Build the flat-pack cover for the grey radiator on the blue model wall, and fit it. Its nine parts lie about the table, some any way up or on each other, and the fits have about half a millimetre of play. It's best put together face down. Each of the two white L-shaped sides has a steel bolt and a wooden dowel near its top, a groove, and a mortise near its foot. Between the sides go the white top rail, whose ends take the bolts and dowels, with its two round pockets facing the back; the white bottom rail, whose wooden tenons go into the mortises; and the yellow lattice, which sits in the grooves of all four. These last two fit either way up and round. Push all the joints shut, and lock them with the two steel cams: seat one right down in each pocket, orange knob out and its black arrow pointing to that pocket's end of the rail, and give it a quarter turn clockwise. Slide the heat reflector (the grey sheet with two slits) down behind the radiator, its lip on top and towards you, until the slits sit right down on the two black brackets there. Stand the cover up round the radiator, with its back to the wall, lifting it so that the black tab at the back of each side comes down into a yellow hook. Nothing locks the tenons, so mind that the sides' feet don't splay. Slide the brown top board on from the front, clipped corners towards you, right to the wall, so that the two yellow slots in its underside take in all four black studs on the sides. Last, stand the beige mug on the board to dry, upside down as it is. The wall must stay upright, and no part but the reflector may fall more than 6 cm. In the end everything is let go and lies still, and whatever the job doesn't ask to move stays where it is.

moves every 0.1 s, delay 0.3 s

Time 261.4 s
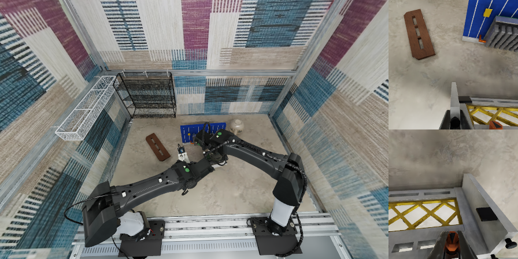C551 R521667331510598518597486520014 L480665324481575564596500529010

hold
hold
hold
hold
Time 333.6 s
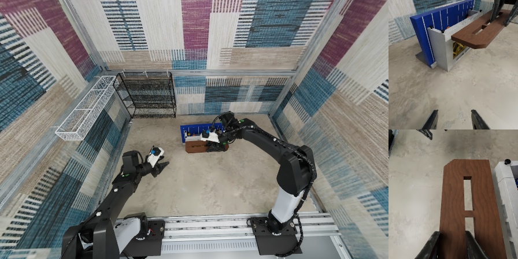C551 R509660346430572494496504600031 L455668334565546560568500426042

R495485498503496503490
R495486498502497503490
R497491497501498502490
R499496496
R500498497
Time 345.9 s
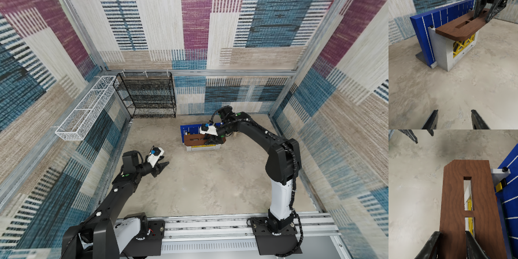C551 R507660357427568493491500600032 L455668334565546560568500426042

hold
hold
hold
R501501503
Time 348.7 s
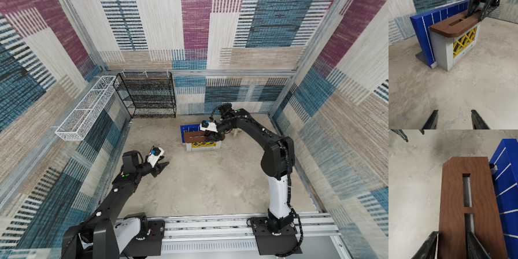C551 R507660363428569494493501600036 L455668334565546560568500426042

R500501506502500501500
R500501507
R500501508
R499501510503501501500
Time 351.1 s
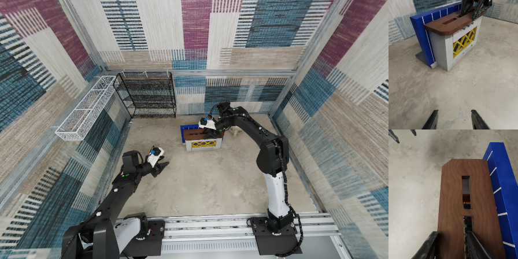C551 R506660368427568495493500600036 L455668334565546560568500426042

R500500503501501499500 L504507509495492502508
R499500501501500498500 L509514518490485505508
R499500499500499497500 L510518524489480506514
R499500498500499496500 L503516528490476507510
R499500498500499497500 L496510534495472507514
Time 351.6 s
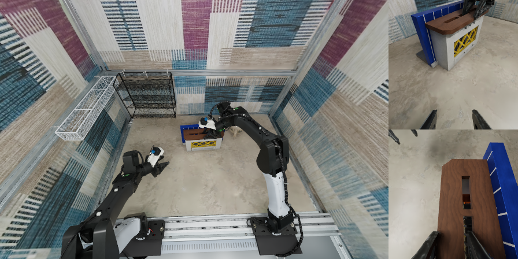C551 R506660368427568495493500600036 L457670335563550559570497428049

R499500498501499497500 L495505537498470507509
R502497499501500497500 L497504538501470506509
R505493499501500497500 L497503539503469505505
R507490499501500497500 L496501539506469504505
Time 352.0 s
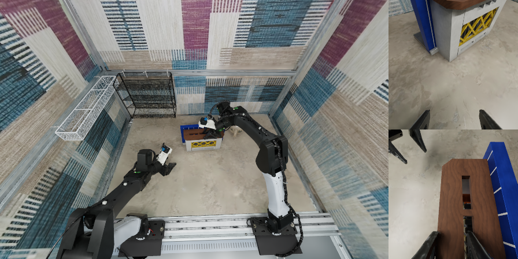C551 R506660368427568494493501600036 L461678338550562560580493440064

R509486500501500497500 L496498538508470503500
R515478500501500497500 L497495537510471501500
R520469500 L498494537512471500500
R532462492507508499509 L500495538514470499500
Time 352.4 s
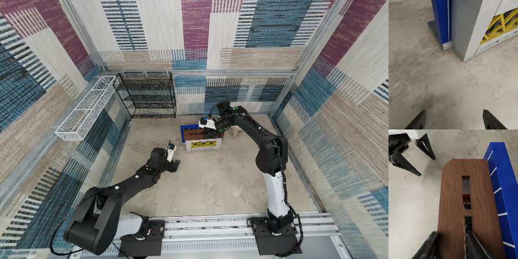C551 R506660368427569493492501600036 L463685345531569566592497460071

R541459484513515499509 L501496538516469498500
R540463469512519500510 L501496538517471498500
R525455470517518503505 L499494537518474497500
R515459476518519505508 L496492537516479497500
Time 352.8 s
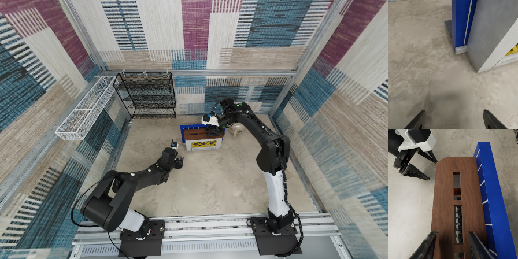C551 R513657370429570499497498600042 L466690352513567573598501481072

R516472480514521505506 L495491536514485497500
R515484484510522505508 L495492534511489498500
R513487487508522505505 L497494531509493498500
R511492491506522505507 L495494523507494499500
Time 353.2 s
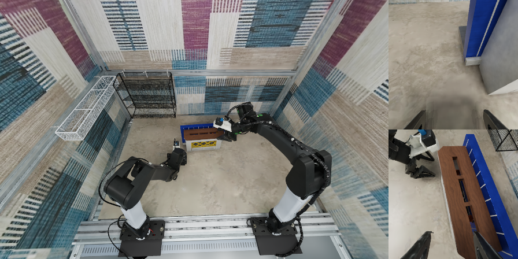C551 R526649362431569525518483597053 L467695360499561579600502500072

R511494493505522505505 L495492516506495500500
R512499494505523507508 L496490510506496500500
R512502494504524507506 L497490509506496500500
R512503494505525509506 L496491509505496500500
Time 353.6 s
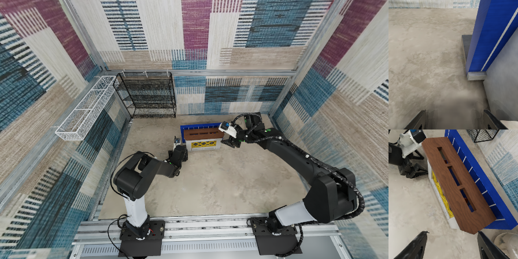C551 R532651359438564545540477589062 L467696366496558581600501504072

R511500497506525510500 L496492508505496500500
R511498498507524511500 L497493507504497500500
R510496499507522511500 L497495505503497500500
R510499502507523512500 L498497503
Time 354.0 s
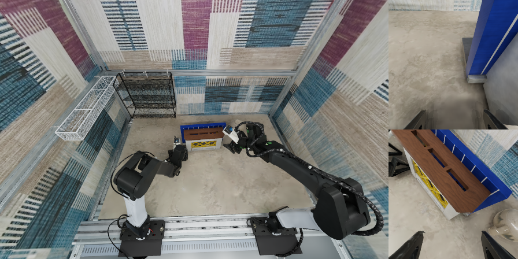C551 R539657358449561560562477575070 L467696367496557582600500505072

R509503503506523513500 L498499501
R508509505505523513500
R507513508504523512500
R503516510502520511500
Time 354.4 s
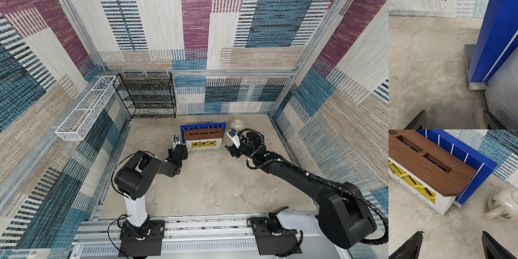C551 R545664358463555575581480555071 L466694369493554584600500508072

R502519511501518510500
R502523513500519510500
R501529514499520510500
R500535516498521510500
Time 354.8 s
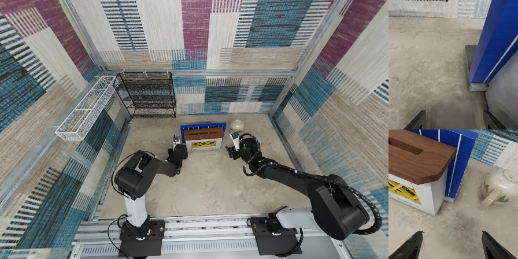C551 R548672361474553581591486539071 L466694369493554584600500508072

R500538519498522511500
R497524522501517509500
R493507527504511508500
R488492528507505506500
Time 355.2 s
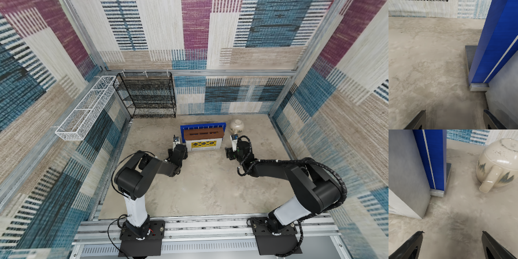C551 R551687365488557581598493520071 L466694369493554584600500508072

R486491528507502504500
R488493518504501503500
R491494509
R492491503
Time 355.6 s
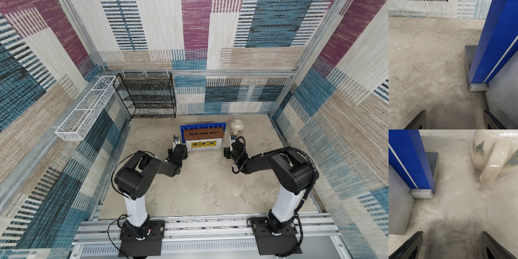C551 R551695372494557582600498508071 L466694369493554584600500508072

R492490502
R492491502
R493492502
R495494500
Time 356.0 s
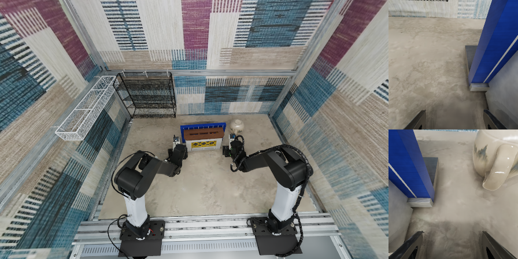C551 R550696374494555583600500507071 L466694369493554584600500508072

R495496499
R497497498
R499497499
R500496500
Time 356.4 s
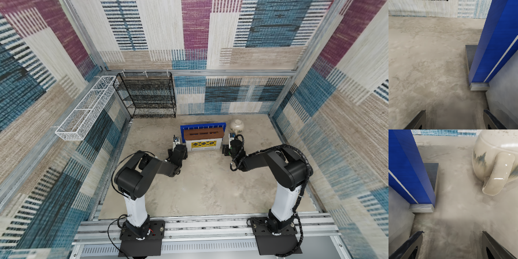C551 R549694375494554584600500507071 L466694369493554584600500508072

R500496500
R500497500
hold
hold
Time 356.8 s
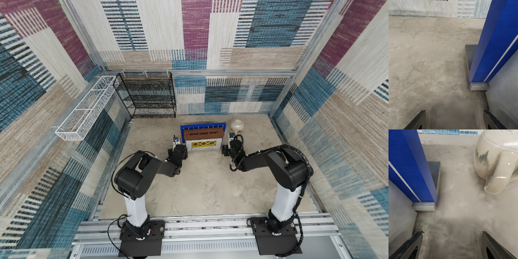C551 R549694375494555584600500507071 L466694369493554584600500508072

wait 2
R497501499 L503500499
R495501498 L505500498
R493501497 L507500498
R493501497500499500500 L507500498500501500500
R495501497 L507500499
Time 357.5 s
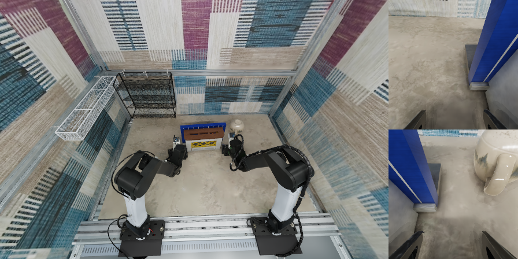C551 R549693375494554584600500507071 L466694369493554584600500508072

R496502498 L508500499
R494502498500499500500 L508500500
R492502498500498501500 L509500500500501500500
R491502498499497501500 L508499501
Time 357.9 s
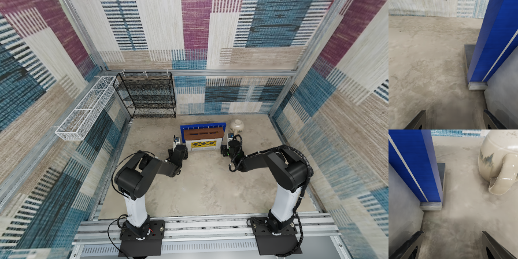C551 R547693374494554584600500508071 L467694368494554584600499508072

R489502498499497502500 L509498502500501500500
R488502498499496502500 L510498502
R487502498500496502500 L511498502501502500500
R486501499500496502500 L512497503
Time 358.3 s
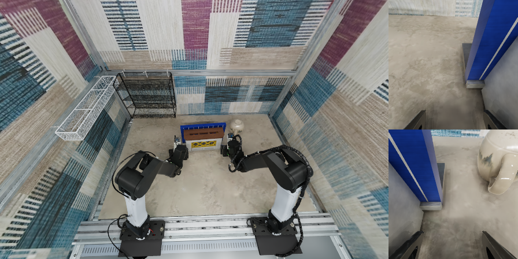C551 R547693374494554584600499507071 L468694368494554584600499507072

R485501499500495502500 L514497503501503499500
R486501499500496502500 L513496503501503499500
R487501500500496502500 L513495503501503499500
R487501500500496502500 L513495503501503499500
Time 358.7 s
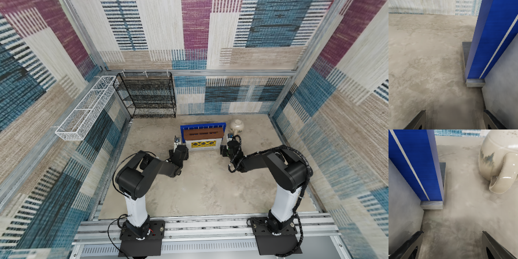C551 R546693374495554584600499507071 L468695368494555584600499507072

R487501500500495503500 L513496503501503499500
R487501500500495503500 L513495503501503499500
R487501500500495503500 L513495503501503499500
R487501500500495502500 L513496503502503498500
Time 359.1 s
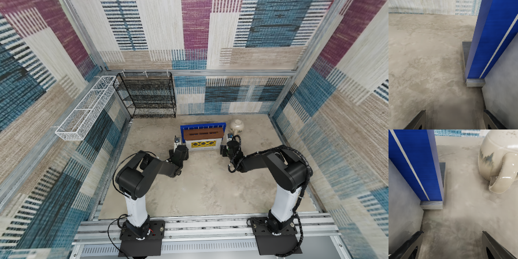C551 R546693374495554584600499506071 L468695368494555583600499507072

R487501500500495502500 L512496503502503498500
R488501500500495502500 L512496503502503498500
R488501500500496502500 L512496503502504498500
R488501500500496502500 L512496504502504498500
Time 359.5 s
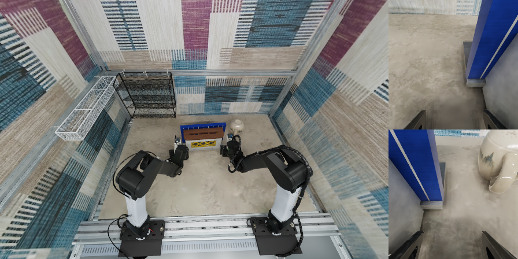C551 R546693374495554584600499506071 L468695368492555583600500509072

R488501500500496502500 L512496504502504497500
R491501500500496502500 L509496503502503498500
R494501500500496501500 L507496503502503498500
R497501501500497501500 L503496503501502499500
R501501501500498501500 L499496503
R504501501500499500500 L496496502501501499500
R507500501 L493495501501500500500
R512497496 L490492495
R516494492 L487488489
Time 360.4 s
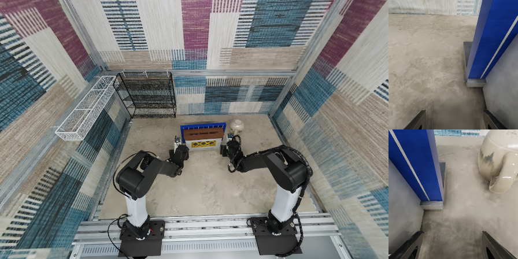C551 R546693374495554584600500507071 L468695368492555583600501509072

R517486480 L489481477501502500500
R519479470500503498500 L492472470501503500500
R530471468496509498491 L490472472499506501494
R538469468490514498491 L488479475496509503495
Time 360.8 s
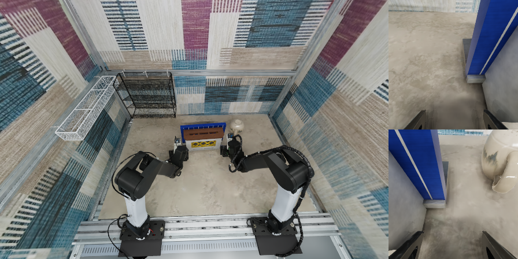C551 R546693373490555583599502510071 L467695365494556583600500507072

R544480478486518497489 L484487476493514504491
R544494485483519495494 L482493475490518505494
R542505496481520494491 L481493474491521505490
R543509502480520494494 L485492474492524504493
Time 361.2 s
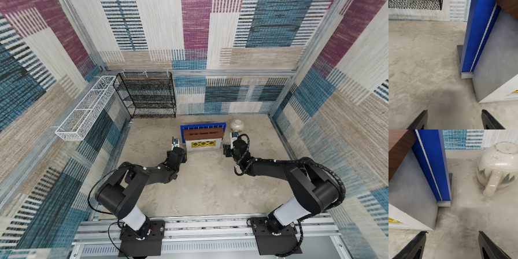C551 R547678366488553584599507510061 L468685359502555584600497499067

R542509509481521494495 L489495472493524503493
R540514514481521494500 L491496473494524503500
R537522513482519493500 L492496472496524502495
R535525511483517493500 L491495471498524501500
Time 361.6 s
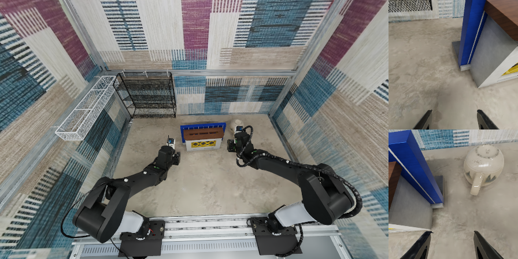C551 R551671368496562579600510498051 L463679353516559579598498481056

R533527520484518493500 L491493470501525499500
R532526532484519493500 L492491469504526498500
R530526536485518493500 L494491470506526497500
R531528530486517492500 L497491470507526497500
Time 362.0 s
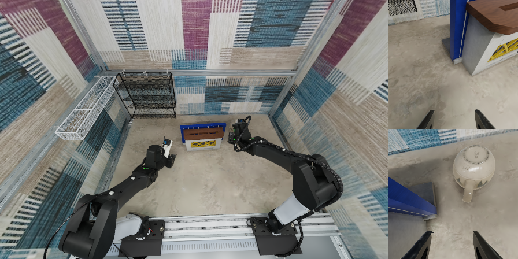C551 R554671377504571570598510484050 L459675347534560572591497459051

R531525511488514492500 L498488469510527495500
R531521497490511492500 L497486467513528494500
R528518489492508492500 L500490473511521495500
R527514490494507492500 L505494479507516497500
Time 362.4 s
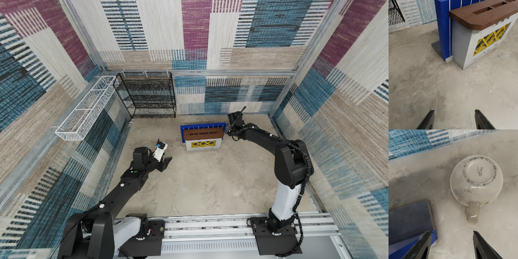C551 R555675392511577563596509473050 L455671341551554567581497441051

R526513492495507492500 L508499484504510498500
R526513492495507492500 L505501488502506499500
R523512493495506493500 L503502491501504499500
R519511494496505495500 L501502492
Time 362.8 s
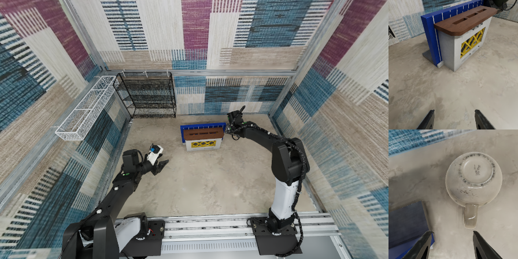C551 R556676391512578561596507472050 L454668337562547563571500430051

R511510495497503496500 L500502493
R504507496498501498500 L499502496
R500505497 L499501498
R499503499
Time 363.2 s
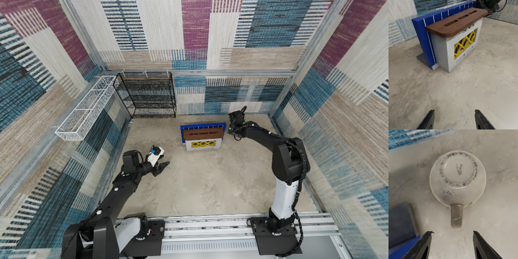C551 R562678390519579558594502467050 L455668335565545561568501427051

R498501500
R498501500
R498500500
hold
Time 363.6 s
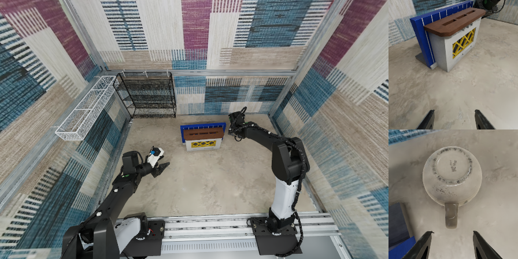C551 R563679389521580557594500466050 L455668334566545560567500426051

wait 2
R501508507
R503517513
R504524519
R506523524
R504513525504500502500
R501502526506499502500
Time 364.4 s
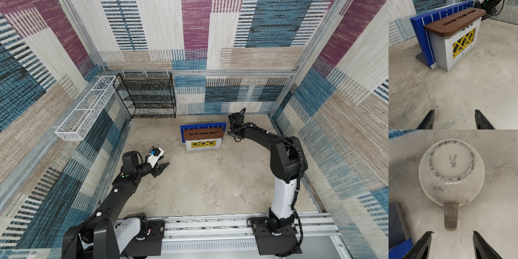C551 R563684390522581555594498465050 L455668334566545560568500426051

R497492523507499503500
R496487519507498503500
R496487515506498502500
R496488513505498502500
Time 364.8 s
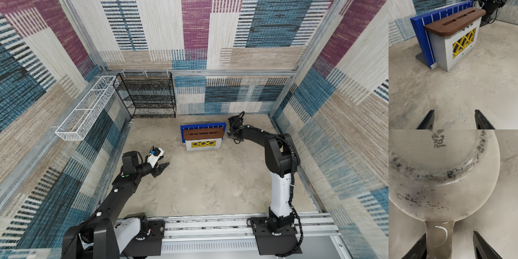C551 R566693393524582552593496464050 L455668334566545560568500426051

R497488512504498502500
R497489511504499502500
R497490510504499501460
R498494506502499501460
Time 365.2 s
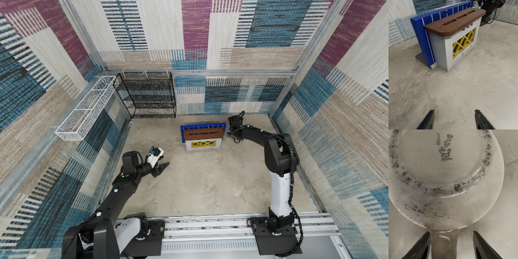C551 R566693394523581554593498464050 L455668334566545560568500426051

R499498502501499500469
R500498502501500500481
R500498502501500500481
R500498502501500500481
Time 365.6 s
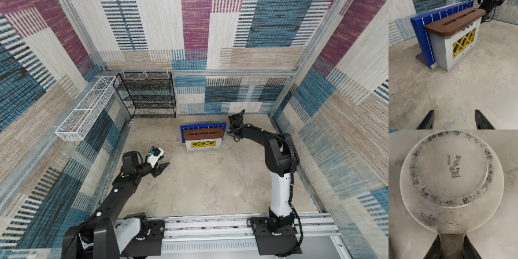C551 R565691396521580556594499465019 L455668334566545560568500426051

R499488502
R500478502
R500468501
R500460502
R501462504504501500490
R501464506506501500490
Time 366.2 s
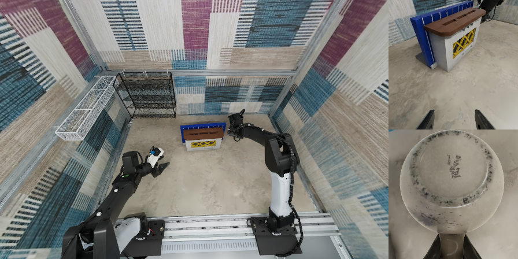C551 R565690396521581555594499466019 L455668334566545560568500426051

R502468506507502500490
R502469507507502500490
R502468508508502500490
R501467510509502500490
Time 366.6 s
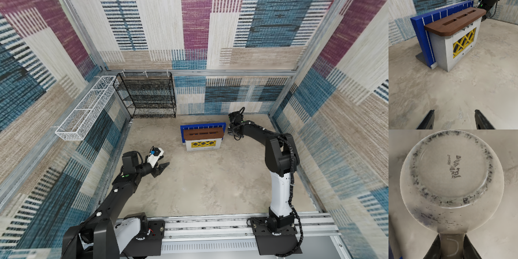C551 R565688395520584551594498467019 L455668334566545561568500426051

R502469509509502500490
R502471508508502500490
R502475507507502500490
R502483506506502499490
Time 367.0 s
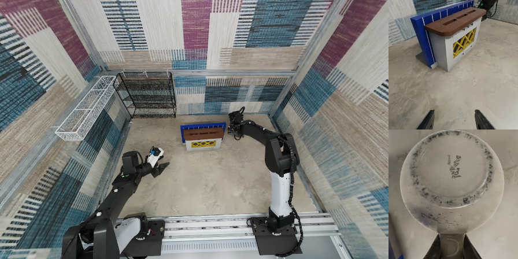C551 R564687395520584551594498467019 L455668334566545561568500426051

R502494503503501499490
R501503500
R500507499
R499507499
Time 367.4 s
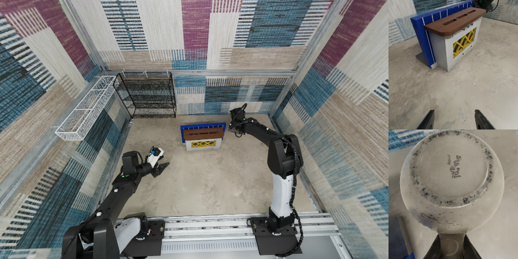C551 R565679397521580556594500466019 L455668334566545561568500426051

R500507499
R500507498
R500508497
R500507497
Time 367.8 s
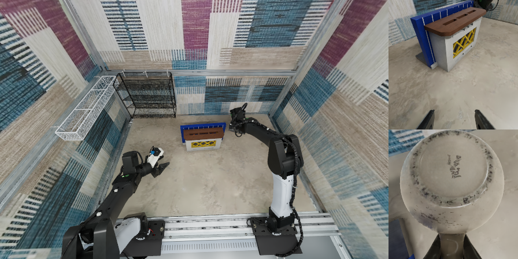C551 R565679397521579557594500466019 L455668334566545561568500426051

R500506498
R500504499
R500503499
R499503499
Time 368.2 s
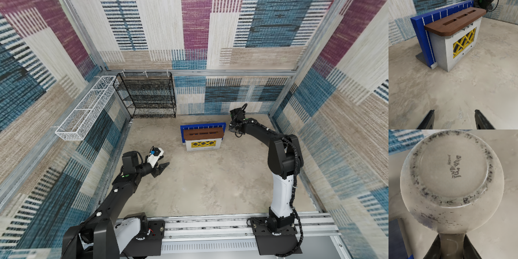C551 R565680397521579557594500466019 L455668334566545561568500426051

R500503499
R500503499
R500503499
R503490495498497500490
R507476490498493500490
R510462483497489500490
R512447477497486501490
R509438471498483502490
R504439466499482502490
R497450456497480502490
